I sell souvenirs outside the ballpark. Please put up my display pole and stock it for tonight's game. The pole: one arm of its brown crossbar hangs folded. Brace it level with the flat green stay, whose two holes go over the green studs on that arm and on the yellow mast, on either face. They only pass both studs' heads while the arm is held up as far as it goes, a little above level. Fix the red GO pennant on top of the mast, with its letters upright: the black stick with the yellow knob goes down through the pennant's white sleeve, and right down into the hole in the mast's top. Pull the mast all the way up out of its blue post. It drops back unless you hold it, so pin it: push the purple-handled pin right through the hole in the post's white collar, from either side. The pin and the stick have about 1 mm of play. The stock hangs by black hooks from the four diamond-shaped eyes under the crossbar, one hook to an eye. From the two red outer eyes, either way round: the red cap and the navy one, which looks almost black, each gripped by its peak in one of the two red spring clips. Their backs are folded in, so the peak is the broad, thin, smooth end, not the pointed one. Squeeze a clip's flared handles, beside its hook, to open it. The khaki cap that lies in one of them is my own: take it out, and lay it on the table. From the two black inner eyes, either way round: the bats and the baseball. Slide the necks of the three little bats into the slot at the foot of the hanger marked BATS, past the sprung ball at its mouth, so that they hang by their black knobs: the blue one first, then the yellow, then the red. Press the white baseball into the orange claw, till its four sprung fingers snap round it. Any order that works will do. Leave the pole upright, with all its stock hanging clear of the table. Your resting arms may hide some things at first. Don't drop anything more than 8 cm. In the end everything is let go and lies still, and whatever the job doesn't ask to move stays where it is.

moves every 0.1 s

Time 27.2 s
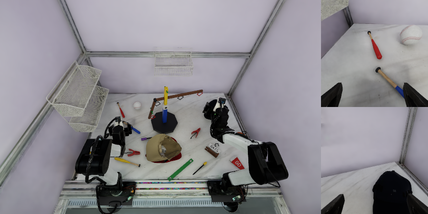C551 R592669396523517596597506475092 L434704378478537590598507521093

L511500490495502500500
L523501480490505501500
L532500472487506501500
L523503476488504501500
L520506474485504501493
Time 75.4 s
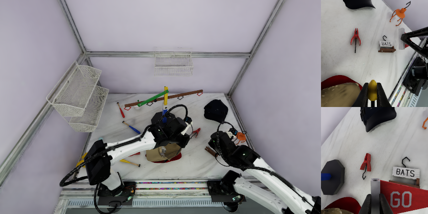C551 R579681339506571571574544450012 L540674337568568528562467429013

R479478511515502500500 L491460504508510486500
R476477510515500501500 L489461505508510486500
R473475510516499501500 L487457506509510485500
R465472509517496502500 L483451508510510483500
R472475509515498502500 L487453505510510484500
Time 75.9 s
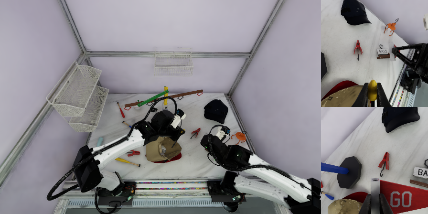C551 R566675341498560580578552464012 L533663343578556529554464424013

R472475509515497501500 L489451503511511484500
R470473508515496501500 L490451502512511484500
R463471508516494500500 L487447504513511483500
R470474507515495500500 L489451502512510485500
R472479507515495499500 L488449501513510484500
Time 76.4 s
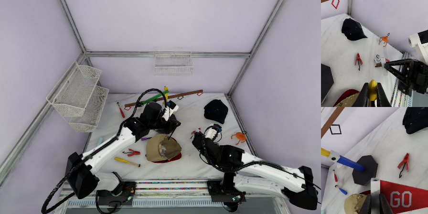C551 R553668343489549587580557479012 L526651347586542528545462419013

R472482505515494498500 L486447502514511483500
R468486504516492497500 L481441504515511481500
R474492504513494496500 L485445501515510483500
R475492504514494496500 L485444499514511484500
R473488504515493497500 L484443500514511484500
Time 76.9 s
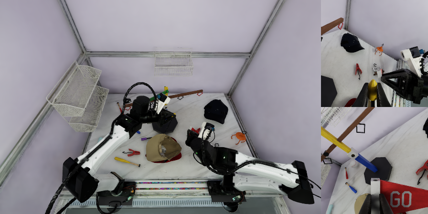C551 R542663344479536591581558496012 L519640352593527527535462415013

R469486503516492497500 L479438505514510482500
R474488502514494497500 L483443502513509484500
R473487502514493498500 L484444499513510485500
R471486501514492499500 L483444499513510485500
R466487501514490500500 L479442503514509485500
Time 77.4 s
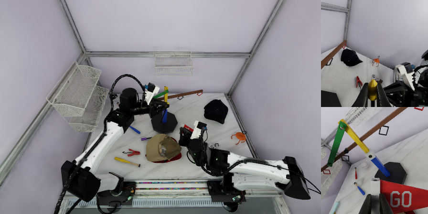C551 R531658345470522593582556513012 L510626358596509525527465410013

R470489499512491500500 L483450501513509487500
R469487501514490501500 L480454502512508488500
R467485504517488501500 L476457504512508488500
R469487504517488501500 L476461505511506490500
R467481503518488502500 L482478498510505493500
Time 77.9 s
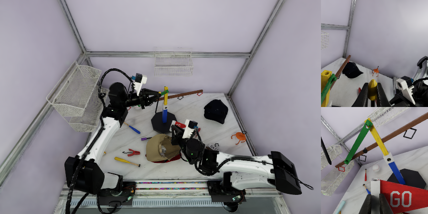C551 R519655347459508591580552531012 L501616365597494523520467408013

R465472503520488505500 L490493488508504497500
R467470502519489506500 L494502485506502499500
R465477503520488504500 L497499486505502500500
R467479503520488504500 L499488486507502500500
R469484504520488503500 L500483486508503499500
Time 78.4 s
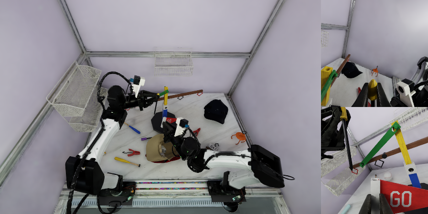C551 R507652350448491585575544550012 L500618364597493522519467408013

R472485500517489503500 L500483487507503499500
R477481497515490504500 L500484488507503499500
R480479495512491504500 L500484488507502500500
R484482496510492504500 L500485488507502500500
R486489497508494502500 L500485488507502500500
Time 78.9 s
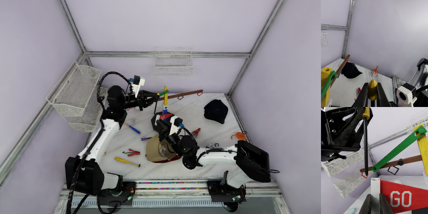C551 R500648351441480578568538562013 L500618363597493522518468407013

R486494498507495501500 L499485490507502500500
R486497498507495500500 L500489493505502500500
R487496498507495500500 L500494497503501500500
R490496498506496501500
R493496498504497501500
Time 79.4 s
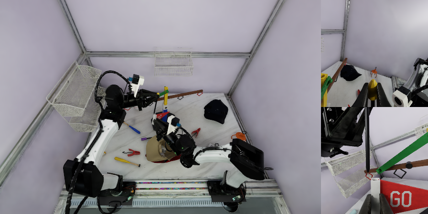C551 R496647351437476574566535567013 L500614361598492519516473405013

R495497497503497501500
R497498498503498501500
R497499498
R497499498
R497500499
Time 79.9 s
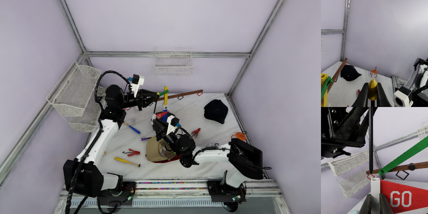C551 R495647351436474573564534569013 L500614361598491519516473405013

hold
hold
hold
hold
hold
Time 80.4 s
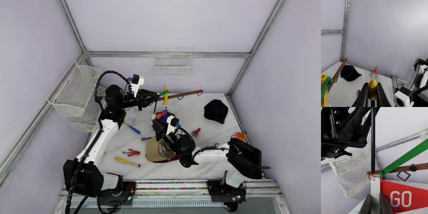C551 R495646351436473572564534569013 L500614361598491519516473405013

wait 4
L502503499
L504505498500501500500
L506506497
L506506498
L504507499
L501507501
L501507501
L501507501
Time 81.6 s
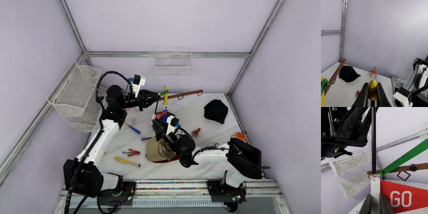C551 R495646351436473572564534569013 L501614360598491517515474405013

L501507501
L501505501
L500502500
hold
hold
